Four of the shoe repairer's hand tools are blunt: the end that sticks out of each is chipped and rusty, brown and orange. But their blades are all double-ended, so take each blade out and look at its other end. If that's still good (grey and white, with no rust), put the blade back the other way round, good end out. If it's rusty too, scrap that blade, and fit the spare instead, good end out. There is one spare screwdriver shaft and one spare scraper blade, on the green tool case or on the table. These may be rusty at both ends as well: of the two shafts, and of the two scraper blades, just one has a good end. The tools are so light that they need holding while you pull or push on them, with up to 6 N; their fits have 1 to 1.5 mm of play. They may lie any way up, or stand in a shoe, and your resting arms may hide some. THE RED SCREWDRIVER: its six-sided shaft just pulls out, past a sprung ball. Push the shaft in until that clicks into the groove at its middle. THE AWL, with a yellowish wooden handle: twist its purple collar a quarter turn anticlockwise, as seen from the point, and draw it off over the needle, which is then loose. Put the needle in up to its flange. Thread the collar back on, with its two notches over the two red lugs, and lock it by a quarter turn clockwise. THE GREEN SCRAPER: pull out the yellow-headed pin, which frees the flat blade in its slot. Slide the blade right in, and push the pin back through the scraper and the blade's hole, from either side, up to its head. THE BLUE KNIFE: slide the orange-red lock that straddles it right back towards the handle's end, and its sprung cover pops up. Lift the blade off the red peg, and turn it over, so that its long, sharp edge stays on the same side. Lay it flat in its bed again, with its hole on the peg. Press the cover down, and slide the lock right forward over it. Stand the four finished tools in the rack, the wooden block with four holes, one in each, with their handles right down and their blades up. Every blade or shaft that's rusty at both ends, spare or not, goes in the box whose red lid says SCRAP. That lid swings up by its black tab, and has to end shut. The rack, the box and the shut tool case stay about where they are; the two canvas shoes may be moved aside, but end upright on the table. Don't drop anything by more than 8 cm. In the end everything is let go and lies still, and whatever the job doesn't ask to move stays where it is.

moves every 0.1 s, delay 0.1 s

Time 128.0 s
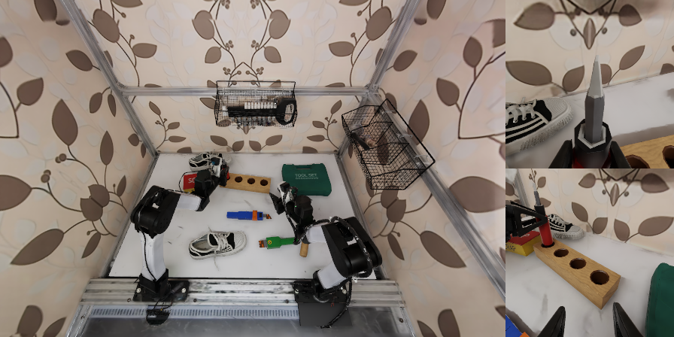C551 R526697373448520583585500553043 L467698410538519590592499461030

L499524500
L499529499
L500538498
L499537496496499502490
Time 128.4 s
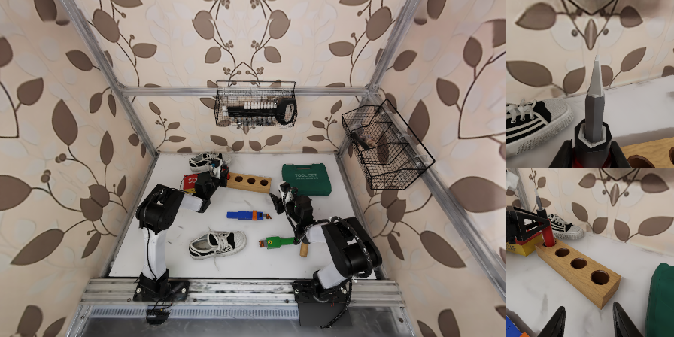C551 R526697373448520583585500553043 L467701411538513592592499462030

L499533495494500503490
L500513496497500502490
L501502498
L501502498499500501514
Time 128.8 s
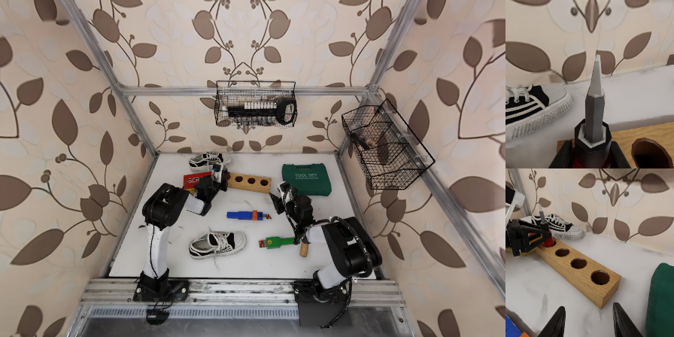C551 R526697373448520583585500553043 L467709411538518591592499462030

L501502498499500501514
L500502498499500501512
L500503498
L500502498
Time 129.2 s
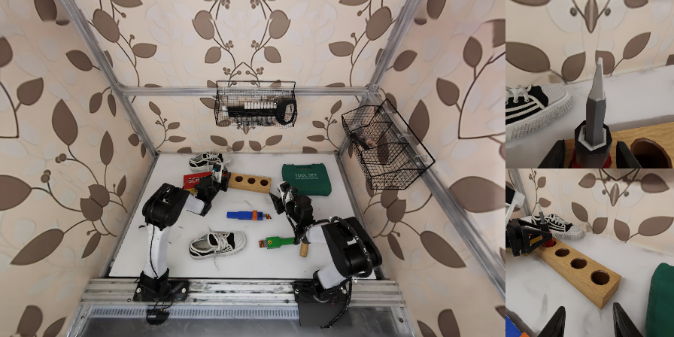C551 R526697373448520583585500553043 L467709410538518591592499462043

L500502499
L494501485
L488501472
L489498475
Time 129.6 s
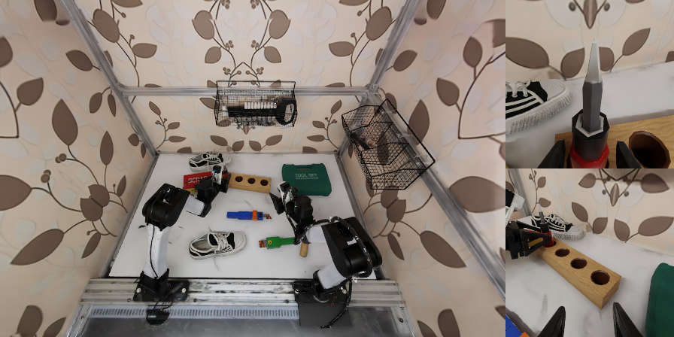C551 R526697373448520583585500553043 L466712407538521590592499462043

L489485477504500498500
L489478475507500497500
L490480479506500498500
L494481491506499498500
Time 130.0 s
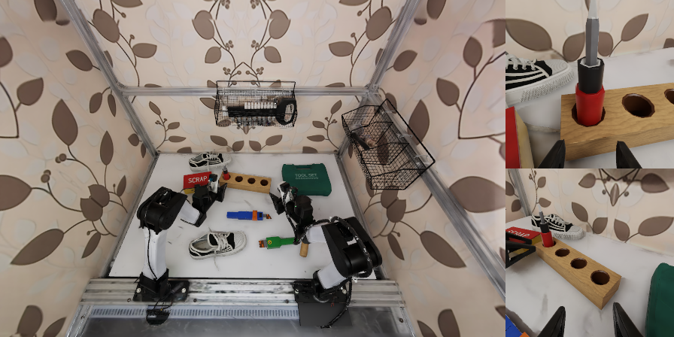C551 R526697373448520583585500553043 L462715397537524590592499462043

L499480503506499498500
L508485496504507501520
L517488487501515504520
L524490479499522506511
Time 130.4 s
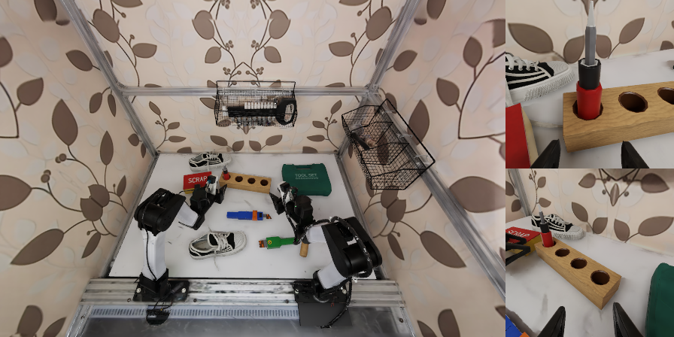C551 R526697373448520583585500553043 L462713395539522589592500460057

L527495474497526508500
L529500472496528509500
L529506470494528510500
L529508468494529510500
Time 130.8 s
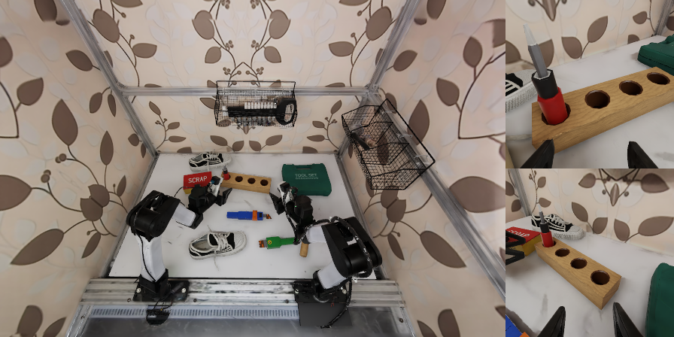C551 R526697373448520583585500553043 L469710388557526578580504440062

L529507468494529510500
L531504469494530510500
L532500470495530509500
L531498470495530509500
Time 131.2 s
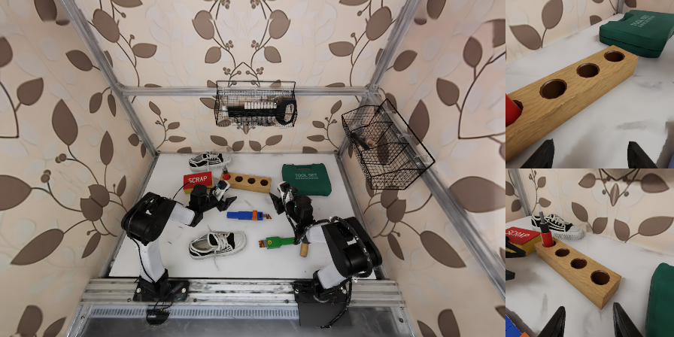C551 R526697373448520583585500553043 L476713381570536561564506423062

L529500467495529509500
L527502466494529509500
L527502465494529509500
L524501467494528508500
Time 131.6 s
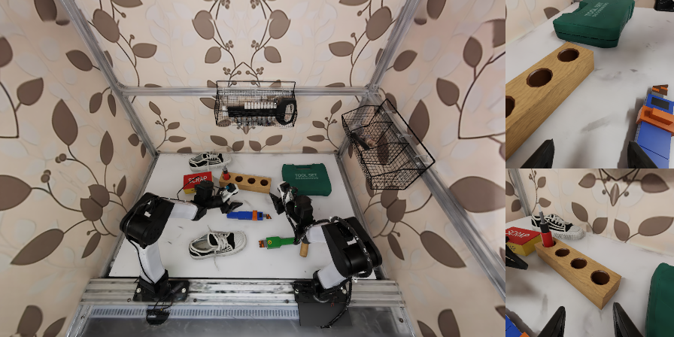C551 R526697373448520583585500553043 L485713373581544539541507409062

L521500470494525507500
L516502472493522506500
L509505478493515505500
L506507480493513504500
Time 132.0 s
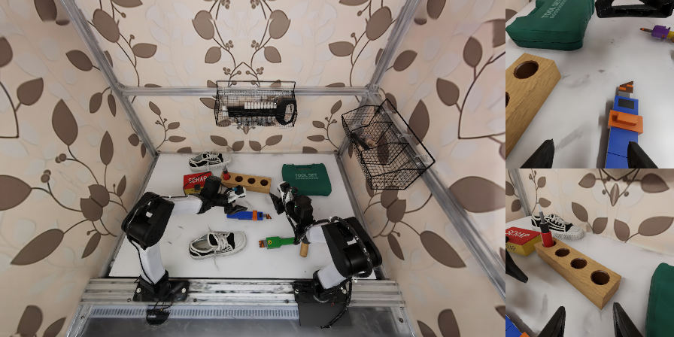C551 R526697373448520583585500553043 L493712366584551517516507402062

L505509482493512504500
L507507484494511503500
L508506486494511503500
L507506486494510503500
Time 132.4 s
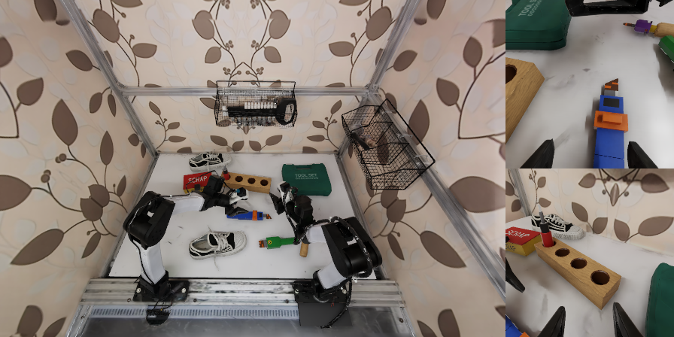C551 R526697373448520583585500553043 L495712362583555508506505400062

L507506486494510503500
L506506486494509502500
L504505488494507502500
L502505491495505501500
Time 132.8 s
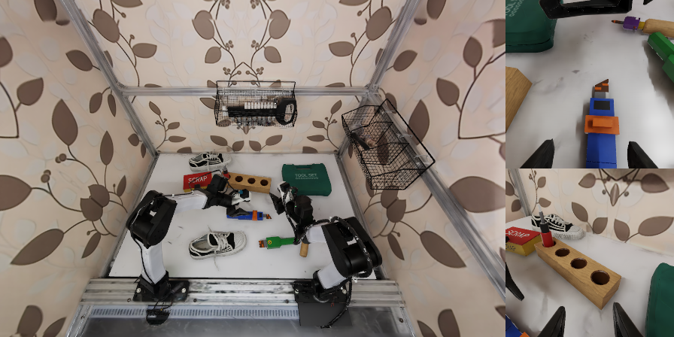C551 R526697373448520583585500553043 L497713360582557502499504400062

L501504494495504500500
L501503495495503500500
L502503495495503500500
L501502496496503499500
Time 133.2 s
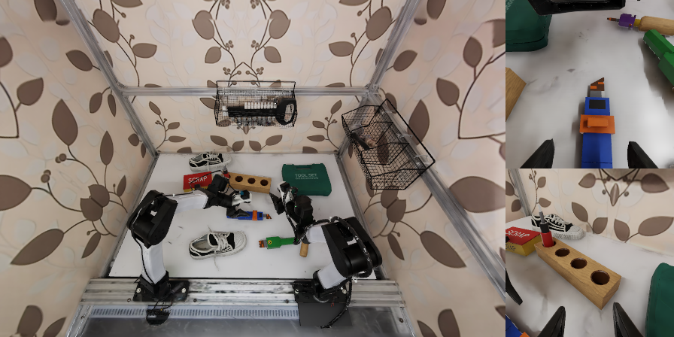C551 R526697373448520583585500553043 L497713359581558500497503400062

L501502497497502499500
L500501497497502500500
hold
hold
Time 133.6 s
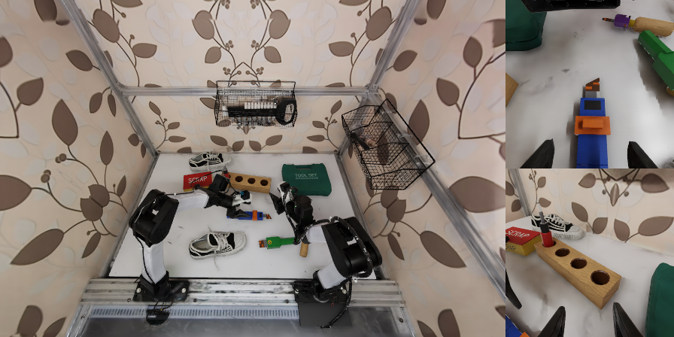C551 R526697373448520583585500553043 L498714358582558496495500400062

hold
hold
hold
hold
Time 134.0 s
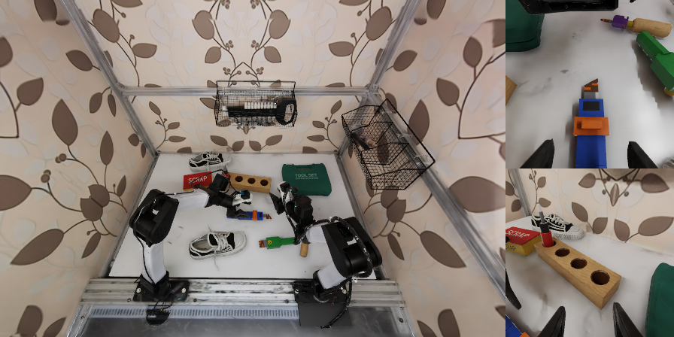C551 R526697373448520583585500553043 L498714358582558495494499400062

L506514500501499500500
L513528499502499501500
L516536499
L517540498501498502500
L515535501502497502500
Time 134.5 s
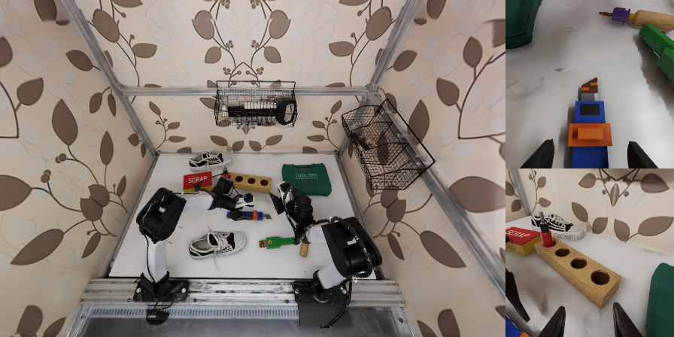C551 R526697373448520583585500553043 L501719357582557494493500400062

L511523505503496501500
L506512506503496500500
L502504506503496500500
L500502505502497500500
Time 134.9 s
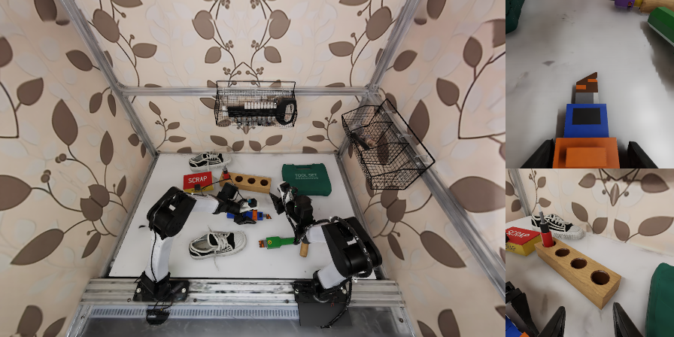C551 R526697373448520583585500553043 L505728356581558493493499400062

L499503503501497501500
L498504502501497502500
L498504502501497502500
L498504501
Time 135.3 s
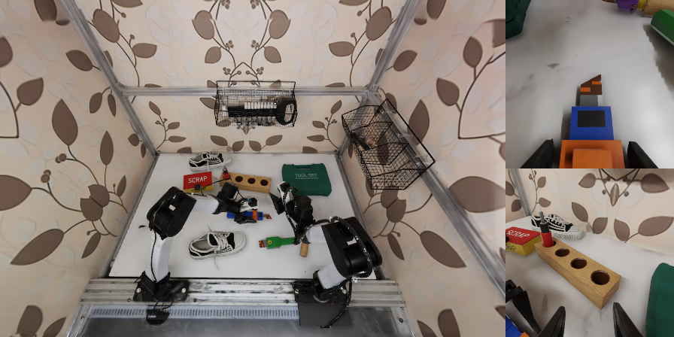C551 R526697373448520583585500553043 L505728357581558495494501400062

L499503500
L500501500500499500460
L501500499500500500460
L501499499500500500460
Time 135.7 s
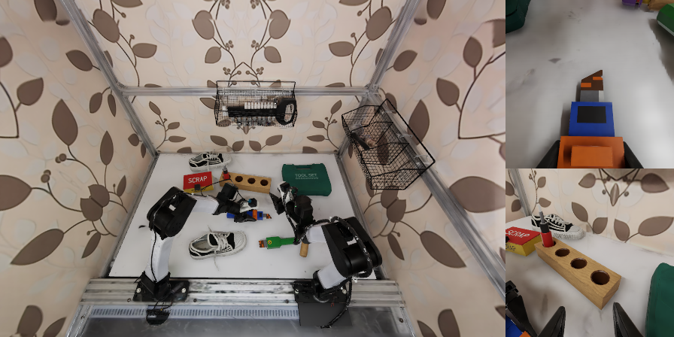C551 R526697373448520583585500553043 L505729358581559497496501400045

L500499499500500500460
L500499499500500500460
L500479499
L500459499
L500460499
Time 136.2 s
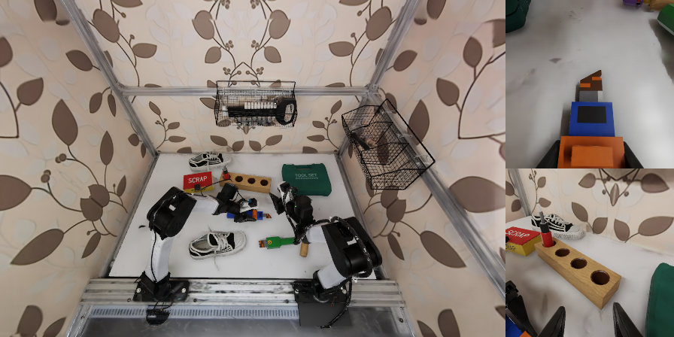C551 R526697373448520583585500553043 L504729357580560497496500400045

L502462502
L504470506503501497490
L504478506503501497490
L504479506503501497490
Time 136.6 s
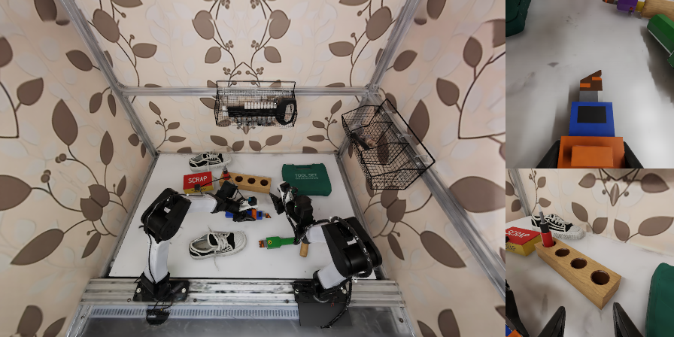C551 R526697373448520583585500553043 L504724356579561496496498400045

L505478507504501496490
L505479507504501496490
L504482505503501496490
L502489503502500497490
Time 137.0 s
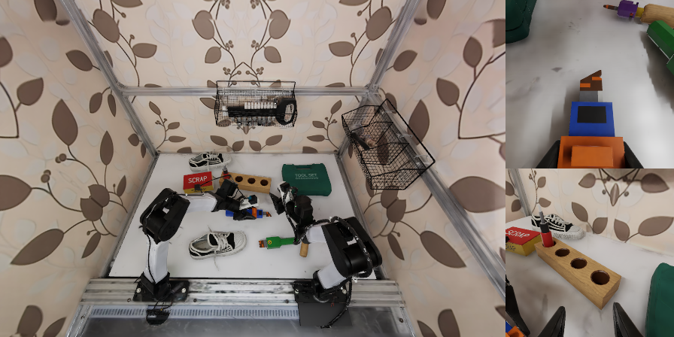C551 R526697373448520583585500553043 L504721357580561497496499400045

L501496500
hold
L500501498
hold
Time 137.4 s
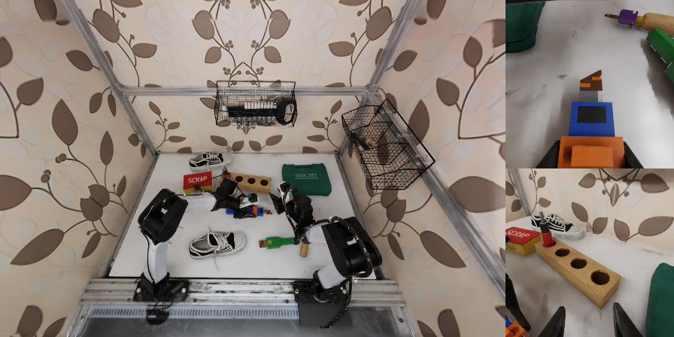C551 R526697373448520583585500553043 L505718358580559497496501400045

hold
L500502499
L499502499
L499503498
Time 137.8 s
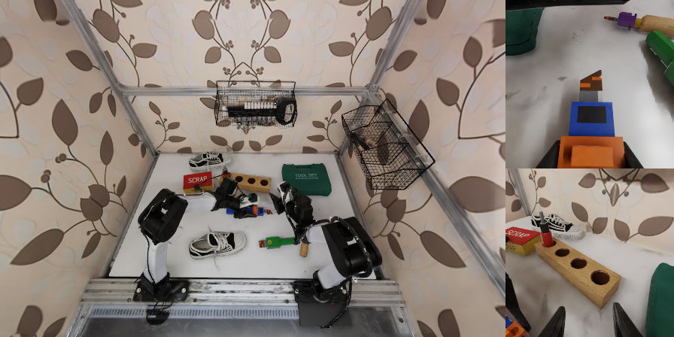C551 R526697373448520583585500553043 L505718358581559497496502400045

L499503499
L499502499
hold
hold
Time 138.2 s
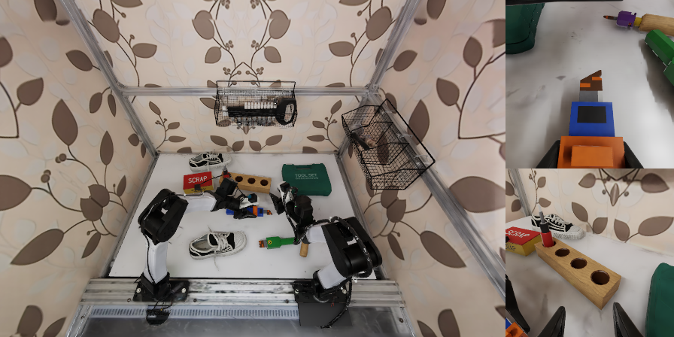C551 R526697373448520583585500553043 L505719357581559497496501400045

L490494500
L479487500
L470480500
L466475501
L477483499482489501490
L488494494462477502490
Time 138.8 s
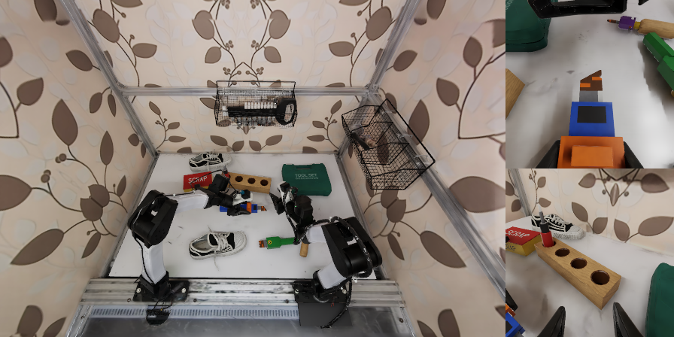C551 R526697373448520583585500553043 L497712359582558500499501400045

L495504492445467503490
L497506492436461503490
R500500500490504516500 L498504494433457503490
R500500500480507533500 L499503496431455503490
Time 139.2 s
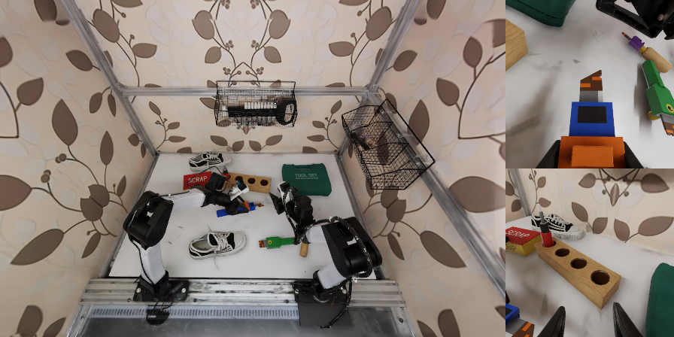C551 R526697373448520583585502553043 L495711359582558499528459413045

R500500500471510546500 L499503497431454503490
R500500500467512553500 L499503497430454503490
R500500500464513557500 L494491499449467496490
R500500500463513559500 L489480500467479488490
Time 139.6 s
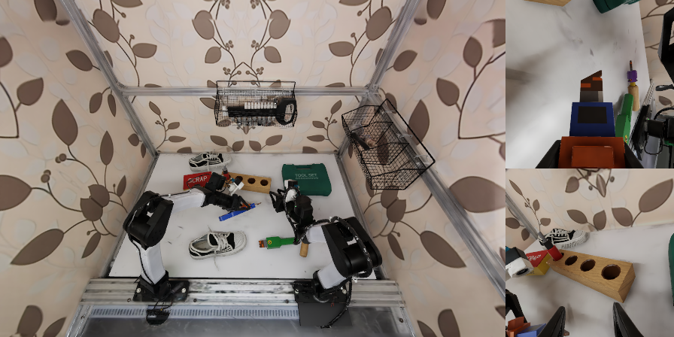C551 R526697373448520583580546539043 L495711358582558498555421472045

R500500500463513560500 L485470500484488482490
R500500500463513560500 L484461504494492478490
R498486485474507547506 L488456506501495475490
R496472470485502535506 L490454506503496474490
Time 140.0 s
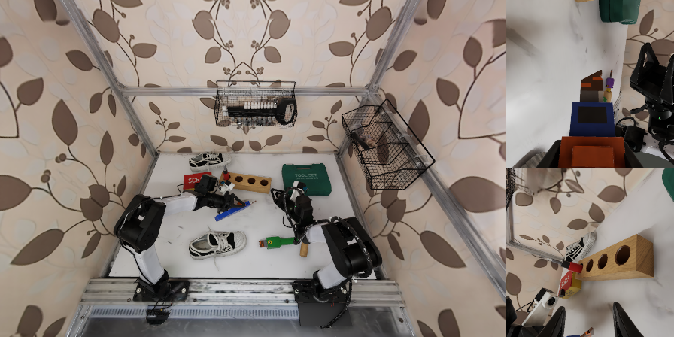C551 R526697373448520583550586510043 L490706357588547500547412498045

R484461460496498528500 L489455506504497474490
R470455460502494525500 L488454507505497474490
R458472473502494521500 L489454507506497476490
R460484486501496518500 L490456506507498478490
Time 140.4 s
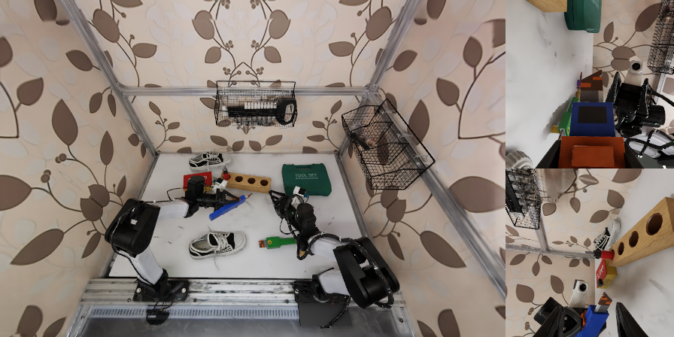C551 R520686361441509580517598502048 L485695358597522506522402501045

R466489496502499516500 L492459506507498481490
R480487501503501512500 L494469506507498487490
R484481506506502512500 L497482506505498492490
R484477508508502511500 L499493506502498496490
